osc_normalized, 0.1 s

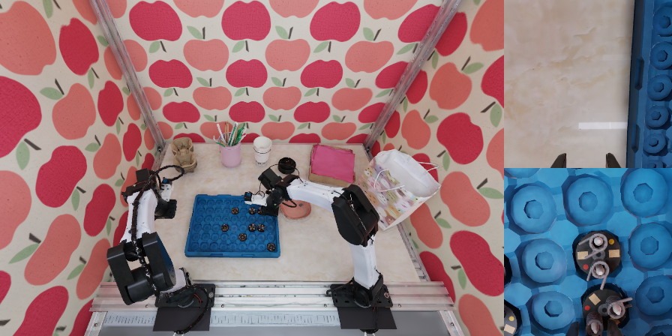R 314 23 31, 5 31 -95, 98 -17 0, 17. L 258 395 113, 24 0 -97, -2 -100 0, 26. Camera -128 80 875, 63 0 -78, 0 -100 0

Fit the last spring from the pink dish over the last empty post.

[-0.004, -0.004, 0.060, -0.003, 0.003, -0.001, 0.63, 0.000, 0.000, 0.000, 0.000, 0.000, 0.000, 0.44]
